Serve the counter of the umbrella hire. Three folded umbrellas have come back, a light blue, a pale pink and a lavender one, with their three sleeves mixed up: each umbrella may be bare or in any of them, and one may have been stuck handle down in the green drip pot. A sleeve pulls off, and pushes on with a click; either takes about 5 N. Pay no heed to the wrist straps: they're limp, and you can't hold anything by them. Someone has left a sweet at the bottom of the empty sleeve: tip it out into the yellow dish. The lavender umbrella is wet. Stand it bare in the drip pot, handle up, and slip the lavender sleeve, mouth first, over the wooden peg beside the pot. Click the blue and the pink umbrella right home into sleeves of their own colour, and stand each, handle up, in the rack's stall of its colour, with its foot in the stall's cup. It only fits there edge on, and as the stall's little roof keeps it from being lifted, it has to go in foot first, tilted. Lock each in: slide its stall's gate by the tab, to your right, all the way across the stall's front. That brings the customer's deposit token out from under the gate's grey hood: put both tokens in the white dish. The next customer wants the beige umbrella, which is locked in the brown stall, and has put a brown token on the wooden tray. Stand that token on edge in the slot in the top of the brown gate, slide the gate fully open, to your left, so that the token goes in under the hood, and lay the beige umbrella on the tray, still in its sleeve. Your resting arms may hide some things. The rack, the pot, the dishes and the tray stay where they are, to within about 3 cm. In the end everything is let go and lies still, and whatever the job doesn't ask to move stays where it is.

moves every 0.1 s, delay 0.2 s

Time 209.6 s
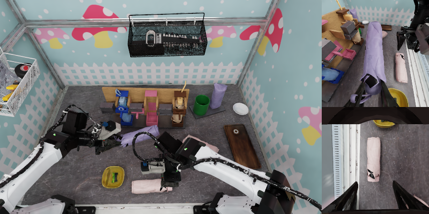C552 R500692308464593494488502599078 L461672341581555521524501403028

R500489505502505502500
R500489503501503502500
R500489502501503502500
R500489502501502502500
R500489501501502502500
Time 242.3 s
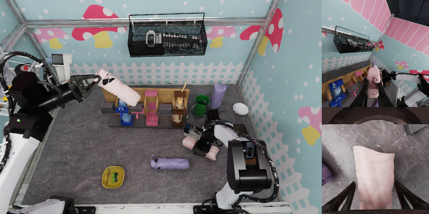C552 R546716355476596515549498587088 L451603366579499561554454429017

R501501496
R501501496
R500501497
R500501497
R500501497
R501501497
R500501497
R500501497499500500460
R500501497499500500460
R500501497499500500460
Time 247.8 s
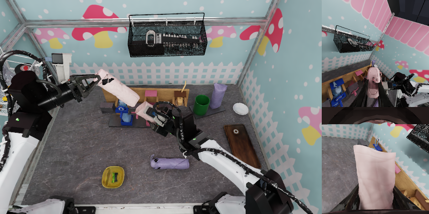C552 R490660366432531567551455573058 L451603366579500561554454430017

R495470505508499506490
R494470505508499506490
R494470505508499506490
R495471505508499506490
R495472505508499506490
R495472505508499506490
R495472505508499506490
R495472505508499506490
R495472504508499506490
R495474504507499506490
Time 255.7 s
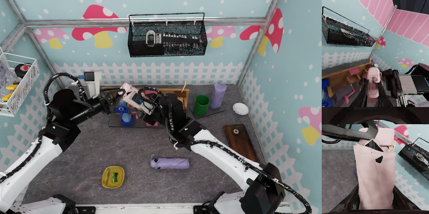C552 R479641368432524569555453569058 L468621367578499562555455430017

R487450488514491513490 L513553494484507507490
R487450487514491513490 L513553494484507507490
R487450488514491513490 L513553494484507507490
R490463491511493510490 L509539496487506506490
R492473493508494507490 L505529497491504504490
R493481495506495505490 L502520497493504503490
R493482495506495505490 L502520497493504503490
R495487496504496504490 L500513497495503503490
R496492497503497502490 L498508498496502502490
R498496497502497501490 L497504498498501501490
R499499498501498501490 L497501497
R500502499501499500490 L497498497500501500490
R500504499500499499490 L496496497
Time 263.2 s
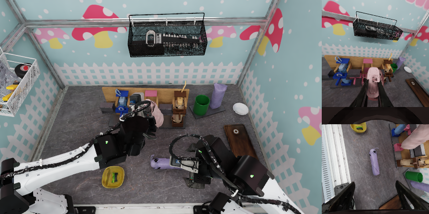C552 R522664313452579538515465592091 L488637361517519597598485486017

R496501495499497502500 L498536515499494512490
R497501496 L500538514498496513490
R497501496 L500540513497497513490
R497501496 L502542510496498514490
R497501496 L503543509495499513490
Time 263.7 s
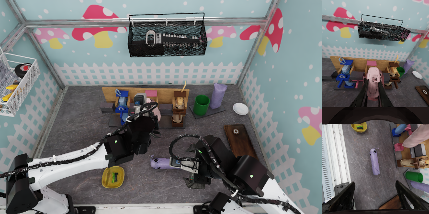C552 R522664313452579537514465593091 L487639365508515599599488493017

R497501496 L504544509495499514490
R497501497 L505546509494499514490
R497501496 L505547507494500514490
R497500497 L505547505493500515490
R497500497 L506548504493500515490
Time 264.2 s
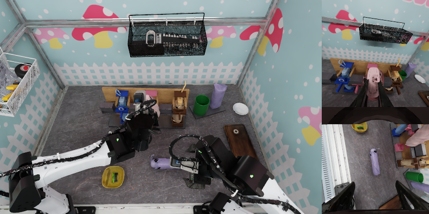C552 R522664312452579537514465593091 L486638368506512599599487495017

R498500498 L506548504492500514490
R498500498 L505548503492500514490
R497500498 L505548503492500514490
R497500497 L505548503492500514490
R497500497 L505548503492500514490
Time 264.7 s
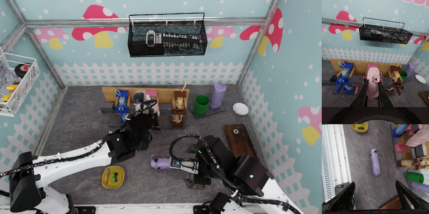C552 R522664312451579537513465593091 L486638368506512599599488495017

R498500498 L505548503492500514490
R498500498 L505548503492501514490
R498500498 L505547503492501514490
R498500498 L505547503492501514490
R498500498 L505547503492501514490
R498500498 L505547503492501514490
R498500498 L505547503492501514490
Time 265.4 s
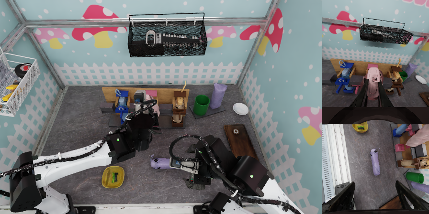C552 R522664312451579537513465593091 L486638369506511599599488496017

R498500498 L505547503492501514490
R498500498 L505547503492501514490
R497500498 L505546503492501514490
R498500498 L505546503492501514490
R498500498 L505546502492501515490
R498500498 L505546502491501515490
R498500498 L505546502491502515490
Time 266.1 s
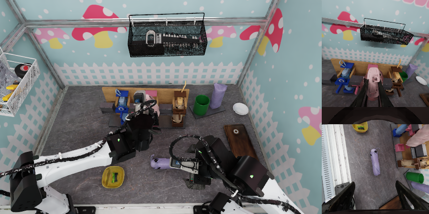C552 R522664312451579537513465593091 L486638369505511599599487497017

R498500498 L505546502491502515490
R498500498 L505546502491502515490
R497500498 L506546502491502515490
R497500498 L506546502491502515490
R498500498 L507527502489502515490
R498500498 L508508503487503515490
R498500498 L506503493485503515490
R498500498 L501501480487502512490
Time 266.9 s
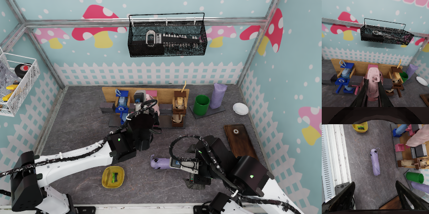C552 R522664312451579537513465593091 L487638369504512599599489497017

R498500498 L496517474490501509490
R498500498 L495530473493500506490
R498500498 L492537483496499504490
R498500498 L490535492498498502490
R498500498 L491521498
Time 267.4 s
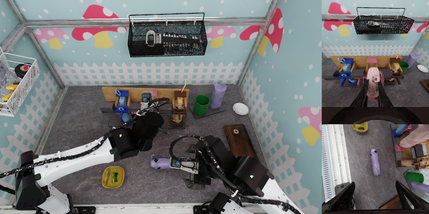C552 R522664312451579537513465593091 L489644365507526596600500493017

R498500498 L495507504503498496490
R498500498 L497500510503498495490
R498500498 L497500512503498496490
R498499499 L498501508
R498499500 L501505506
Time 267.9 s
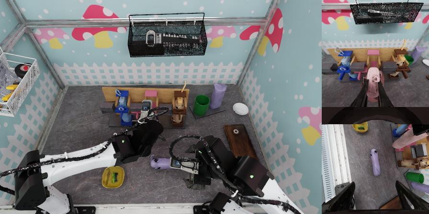C552 R522664312451579536513465593091 L487653366505527596600500494017

R498499500 L502508506
R498499500 L502508507
L501508508
L501506507
L501504507
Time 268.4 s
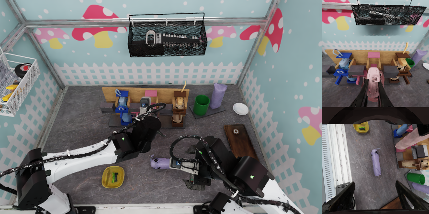C552 R522664311450579535513466593091 L487654370505526596600498495017

L501502504
L502501501
L502500499
L502500499
L502500499
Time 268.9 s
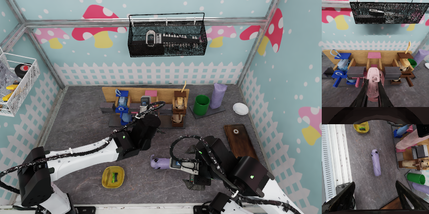C552 R522664311450579535513466593091 L487655372505527596600499495017

L502500499
L502500499
L502500499
L502500499
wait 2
L499497499
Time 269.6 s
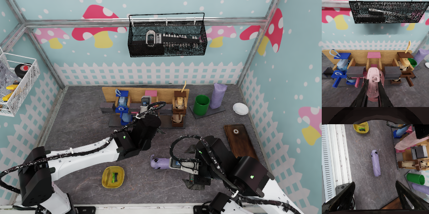C552 R521664312449579536513466593091 L487656372505527596600500495017

L499497500
L499497500
L499497500
L498497500
L498497500
L499497500
L499498500
L499498500
L499498500
L499498500
L499498500
L499498500
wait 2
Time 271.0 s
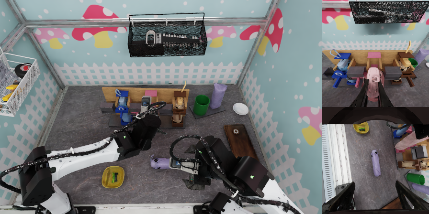C552 R521664312449579536513466593091 L487656373505526596600500495017

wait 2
L501496508503496499490
L502494516505492498490
L502497525507490497490
L502501530507489497490
L498510529505492498490
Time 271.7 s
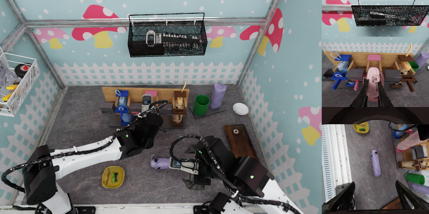C552 R521664312449579536513466593091 L488654375501523597600499499017

L498514525503495498490
L499518516
L501521510
L501521506497502499490
L499523504493502501490
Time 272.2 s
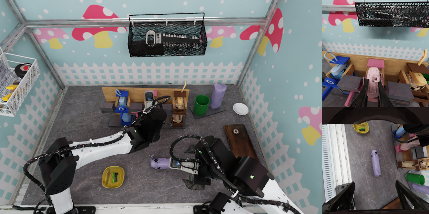C552 R521664312449579536513466593091 L488658384492518598600497509017

L499523502488503501490
L499522501484503500490
L500520501486503500490
L500520501488502500490
L499522500492502502490
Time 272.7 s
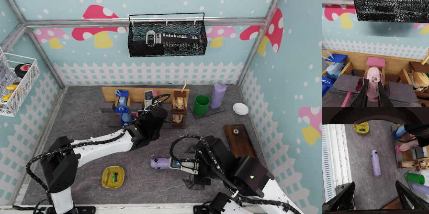C552 R521664312449579536513466593091 L488661386493524597600496508017

L500521500495502502490
L501520500498502503490
L501520501499502503490
L500520501501502503490
L500518502502501504490
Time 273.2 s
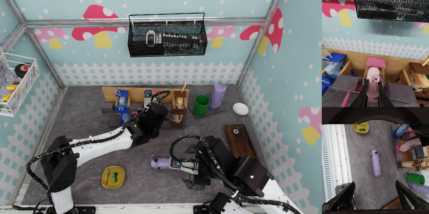C552 R521664312450579536513466593091 L488661387493526596599494509017

L500518502500501503490
L500518503
L498520502497501502490
L498522502496501502490
L498524501495501502490
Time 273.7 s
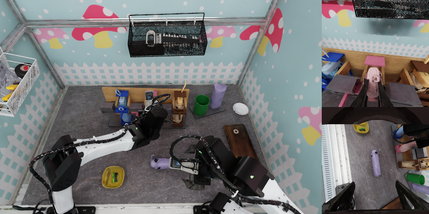C552 R521664312450579536513466593091 L488663387493524597600496508017

L499526501494501502490
L499527501493501501490
L498525500493501501490
L498521500494502501490
L499518499494502502490
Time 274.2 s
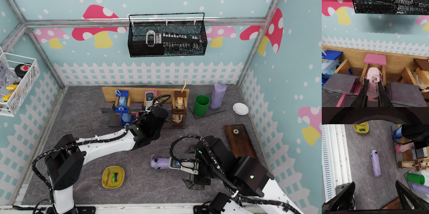C552 R521664312450579536513466593091 L488666388493525596600496509017

L499518499495502502490
L499518498495502502490
L499518498495502502490
L499517498495502502490
L500518498495502502490
L500517498495502502490
L500517498495502502490
L500517498495502502490
L500517498495502502490
L500517498495502502490
L500517498495502502490
L501516498495502503490
L501515497496502503490
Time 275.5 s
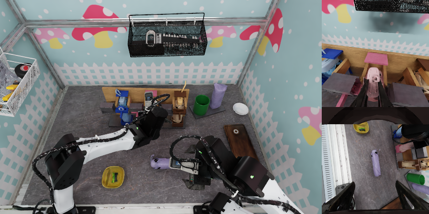C552 R521664312450579536512466593091 L487667389492527596599495509017

L500512497497502503490
L500511497497502503490
L500511497497502503490
L500511497497501504490
L500511496497501504490
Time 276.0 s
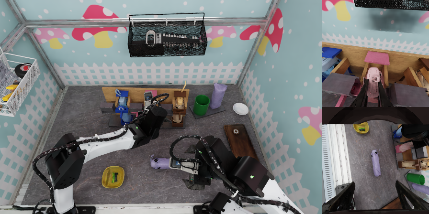C552 R521664312450579536512466593091 L487668389493528596599494509017

L500511496497501503490
L500511496497501503490
L500510496497501504490
L500510497497501504490
L500510496497501504490
L501513500495502504490
L501517504492502504490
L502516510488502504490
L503515512486502504490
L502515509487502503490
L502514506487503502490
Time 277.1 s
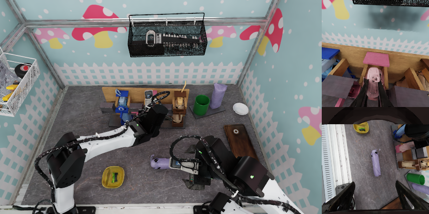C552 R521664312450579536512466593091 L487669391493532595599496509017

L501513504488502502490
L502513505488502503490
L502512504489502503490
L501509503490502502490
L501506501491502502490
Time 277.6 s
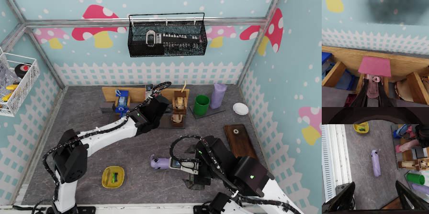C552 R521664312450579536512466593091 L488669396493542590600497509017

L501506499493502502490
L501506498495501502490
L500506497497501502490
L499506498497501502490
L499506498497501502490
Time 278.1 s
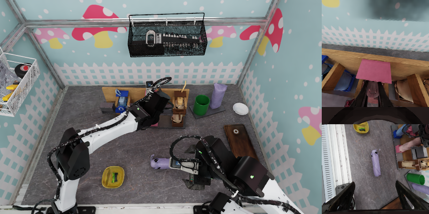C552 R521664312450579536512466593091 L488669397493548588600498509017

L499506498497501502490
L500506497497501502490
L500506497497501502490
L500506497497501502490
L499506498497501502490
L499506498498501502490
L499506498498501502490
L500506497498501502490
L500506497498501502490
L499506498498501502490
L499506498498501502490
L500506498498501502490
L500506497498501502490
L499506498498501502490
L499506498498501502490
L499506498498501502490
L500506498498501502490
L500506497498501502490
L499506498498501502490
L499506498498501502490
L499506498498501502526
L500506498498501502526
L500506498498501502521
L499505498
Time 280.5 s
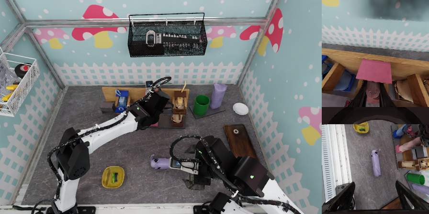C552 R521664312450579536512466593091 L488670397494548587600497509032

L499505498
L499505498
L499498488
L500491478
L501485469
L501479462
L498476462
L493474465
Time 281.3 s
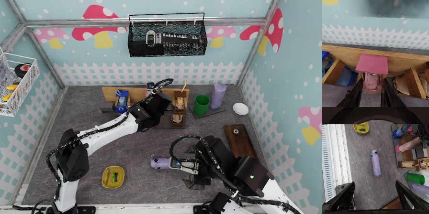C552 R521664312450579536512466593091 L490669393495550586600499507042

L481482469501497501500
L472490471502498501500
L462502475502500501500
L461506481503502500500
L470502489504503497500
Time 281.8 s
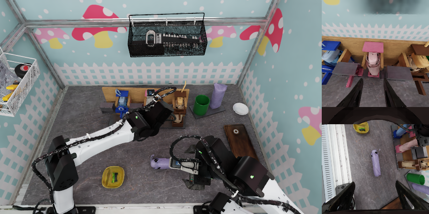C552 R521664312450579536512466593091 L487667379496553585600501504042

L474502492505505496500
L474505494505506495500
L474508493505506496500
L486506499505505496500
L498503505506504495500
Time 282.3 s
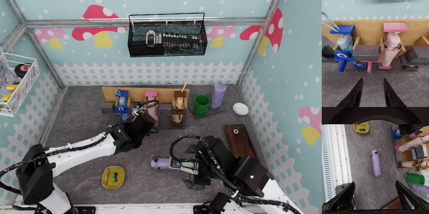C552 R521664312450579536512466593091 L473676371499555584600504499042

L505501513505503496500
L505501517505502497500
L504502517504501498500
L504503516503500499500
L504501514
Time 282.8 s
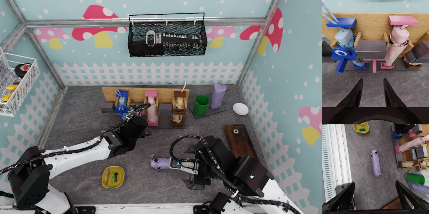C552 R521664312450579536512466593091 L471680373503552585600500496042

L503498515
L503494515503500499500
L504491516503501498500
L504491515503501498500
L504492513503501499500
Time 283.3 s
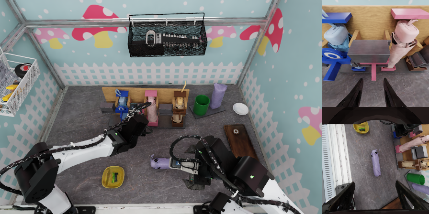C552 R521664312450579536512466593091 L471683377503553585600501496042

L504493510503500499500
L504493508503500499500
L503493507503500499500
L502493506503500499500
L502493506503500499500
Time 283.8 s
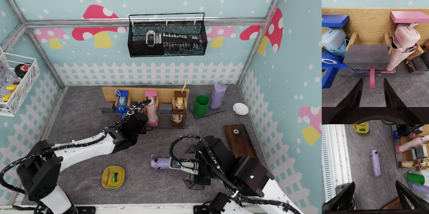C552 R521664312450579536512466593091 L472683379504553585600501495042

L502493506503500499500
L502493506503500499500
L502493506503500499500
L501493505503500499500
L501495504
L500497502
L500498501
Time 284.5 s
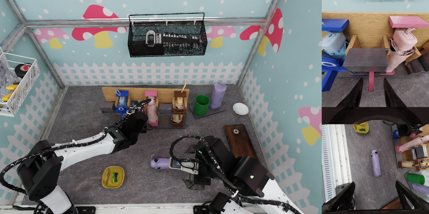C552 R521664312450579536512466593091 L473682380504551586600500495042

hold
hold
L507499501
L515498502
L525498501
L530500498
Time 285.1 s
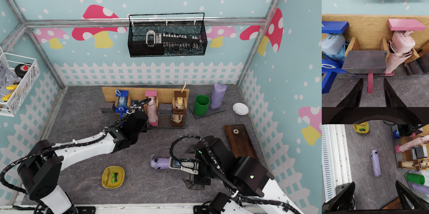C552 R521664312450579536512466593091 L474681381505550586600499495042

L532502494
L534502493
L533502494
L533502494
L524502494
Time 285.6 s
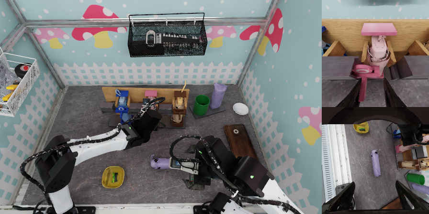C552 R521664312450579536512466593091 L486680382505550587600500494043

L521501494498500497500
L521498489499502495500
L520496486499503494500
L517493479499504493500
L514491474499505494500
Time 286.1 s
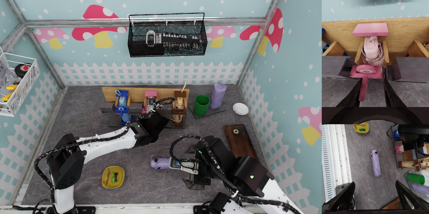C552 R521664312450579536512466593091 L488680382496550587600506501042

L511488472499505494500
L508487471499505494500
L501486475499503495500
L497487479499502496500
L496489481499501497500
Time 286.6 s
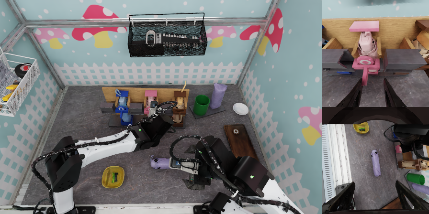C552 R521664312450579536512466593091 L491679377500550587600503498043

L494491482
L493492482
L490494484
L491495486
L491497489
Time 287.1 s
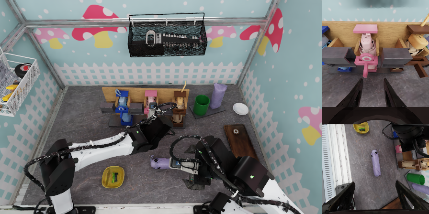C552 R521664312450579536512466593091 L492676373503550587600500496043

L492498490
L492498491
L492497491
L492497491
L492497491
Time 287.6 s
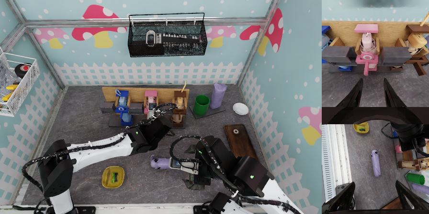C552 R521664312450579536512466593091 L492676372504550586600500496043

L492497491
L492496491
L494496493
L496497496
L497500497
L497501497
L498501498
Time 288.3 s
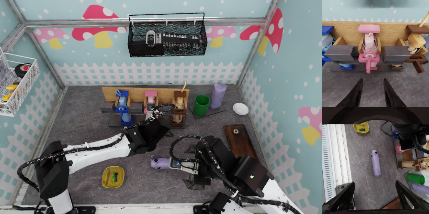C552 R521664312450579536512466593091 L490675371504551586600499496043

L498501498
L498500498
L498500498
L498500498
L498500498
L498500498
L498500498
L498500499
L498499499
L498499500
L498498500
R494503506497500496500 L484494503498501501500
R488505511494500492500 L470490507496502502500
R484506516492500489500 L461487509493503502500
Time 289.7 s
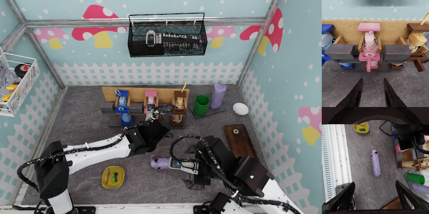C552 R521664312450579535512466593091 L490676370503551586600500496043

R482506518492500488500 L456488512493504502500
R483507517493500488500 L458494510491506502500
R484507516494499488500 L460502506490508504500
R485510516494499488500 L462505506490509503500
R485511516494499488500 L462506504491510503500
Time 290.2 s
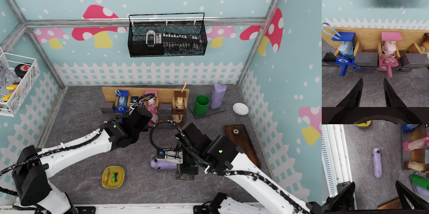C552 R514670318464590523506478597091 L473669374504556583600498497043

R484514515493499488500 L463505503491510502500
R484517514493498487500 L463504502493511501500
R484519513493498487500 L464504501494512500500
R485520513493498486500 L464505499495513499500
R486523512493498486500 L466503497496513498500
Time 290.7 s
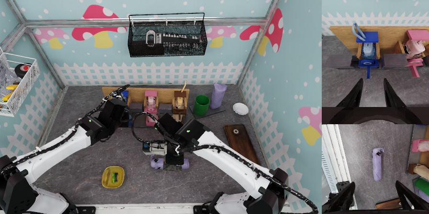C552 R506677325479597512502488599091 L454670376507564577600499493043

R487526511493497486500 L467502495498514498500
R488528509493497485500 L468501494499515498500
R494517505495497489500 L470500491501516498500
R499506501498498493500 L471499488503516498500
R504497498500499497500 L472498486505517497500
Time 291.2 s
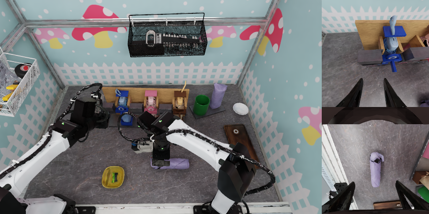C552 R499689331494600501499499600091 L435671374514567573599495486043

R504495497 L474496483508517497500
R504495497 L477493482510518498500
R504495497 L483492483511518498500
R504495497 L491490489511517499500
R504495497 L497492490511516500500
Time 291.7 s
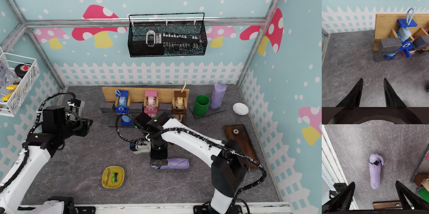C552 R498690332497600500499500600091 L418671367522563574597493477043

R504495497 L500493491511514500500
R503495497 L498493491511512500500
R502495498 L498490494511511501500
R501495499 L499490497510510501500
R501496500 L501491498509509501500
